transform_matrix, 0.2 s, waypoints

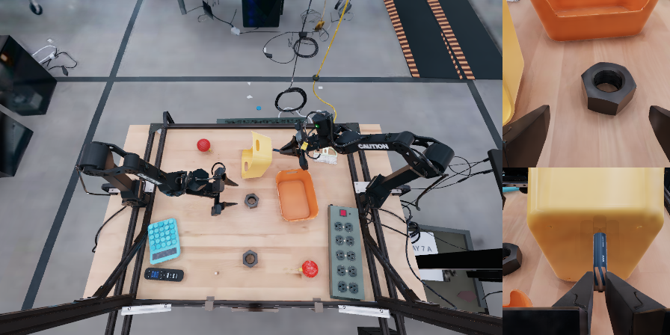R 170 -112 135, -3 89 -45, 100 2 -1, 9. L 15 77 63, 0 -86 -51, -100 1 -2, 71. Camera -254 1 924, 41 1 -91, 1 -100 -1
right matrix: -0.001 1.000 -0.027 0.170 0.451 0.024 0.892 -0.112 0.892 -0.012 -0.451 0.135; gripper: 0.009
left matrix: -0.016 -1.000 0.004 0.015 -0.507 0.005 -0.862 0.077 0.862 -0.016 -0.507 0.063; gripper: 0.071

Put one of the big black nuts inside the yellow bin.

right gripper: 0.000
left matrix: -0.014 -1.000 -0.008 0.010 -0.518 0.014 -0.855 0.078 0.855 -0.008 -0.518 0.061; gripper: 0.072
